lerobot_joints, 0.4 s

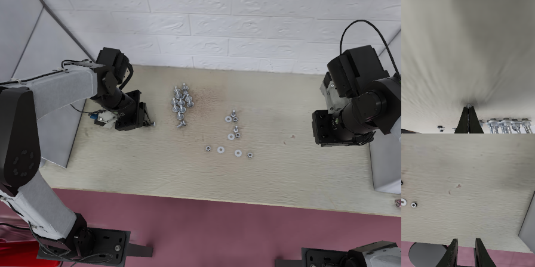R joints 20 81 68 -66 3 13, 264 -225 140, 20 2 -98, 11 -99 1, 23. L joints -7 106 63 -42 21 -104, 327 210 14, 4 -37 -93, 99 11 0, 4. Camera -4 1 703, 41 7 -91, 9 -100 -4
{"right_j1.pos": 19.6, "right_j2.pos": 80.7, "right_j3.pos": 67.8, "right_j4.pos": -65.7, "right_j5.pos": 3.0, "right_j6.pos": 12.8, "right_grip.pos": 25, "left_j1.pos": -6.9, "left_j2.pos": 106.2, "left_j3.pos": 63.5, "left_j4.pos": -41.8, "left_j5.pos": 21.1, "left_j6.pos": -104.3, "left_grip.pos": 4}

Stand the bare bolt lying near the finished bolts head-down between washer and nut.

{"right_j1.pos": 11.4, "right_j2.pos": 75.2, "right_j3.pos": 65.4, "right_j4.pos": -65.9, "right_j5.pos": 4.4, "right_j6.pos": 17.4, "right_grip.pos": 24, "left_j1.pos": -7.5, "left_j2.pos": 104.1, "left_j3.pos": 65.7, "left_j4.pos": -44.3, "left_j5.pos": 20.3, "left_j6.pos": -104.7, "left_grip.pos": 0}
